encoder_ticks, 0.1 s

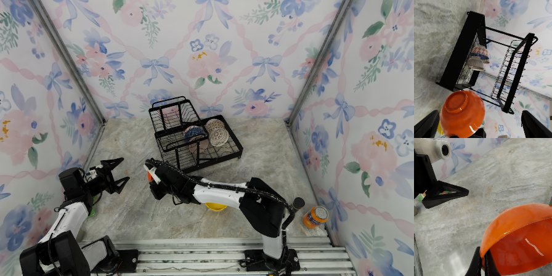R joints 61 108 74 -1 -1 13, 254 166 146, 38 72 -58, 80 -57 -20, 4. L joints 26 63 24 7 60 -78, 301 289 173, 76 -59 -26, 36 6 93, 93. Camera -125 -42 895, 64 -2 -77, -1 -100 2
2744,3277,2887,2040,2040,2198,4,2349,2762,2325,2133,2736,1163,93

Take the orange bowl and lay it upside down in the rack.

2751,3299,2919,2120,2036,2217,0,2349,2762,2325,2133,2736,1163,93
